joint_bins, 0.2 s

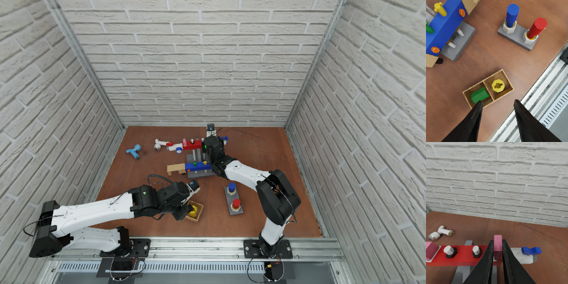R joints 39 99 65 18 31 5, 450 -58 232, 96 11 -24, 13 -99 4, 11. L joints -67 71 55 -46 -9 -16, 137 40 147, 33 -37 -87, -76 -65 -1, 49. Camera -140 -73 889, 64 1 -77, 1 -100 0

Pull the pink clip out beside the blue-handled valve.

141 110 140 44 159 151 0 128 128 128 128 128 128 145
